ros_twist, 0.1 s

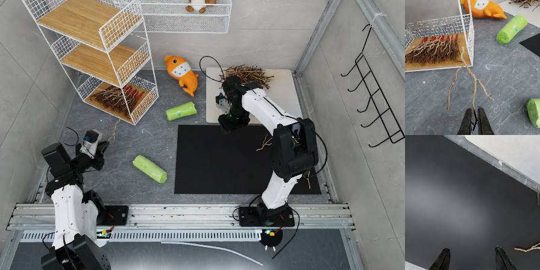R 313 -173 116, 7 9 -99, 47 -88 -5, 45. L 233 295 125, 84 -37 -40, -45 -88 -15, 6. Camera -173 -47 891, 51 -2 -86, 0 -100 3

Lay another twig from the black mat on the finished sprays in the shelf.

right_twist: {linear: {x: -0.025, y: -0.143, z: -0.054}, angular: {x: -0.02, y: -0.02, z: 1.38}}
right_gripper: {position: 0.052}
left_twist: {linear: {x: 0.139, y: 0.226, z: -0.025}, angular: {x: -0.21, y: 0.15, z: 0.18}}
left_gripper: {position: 0.000}
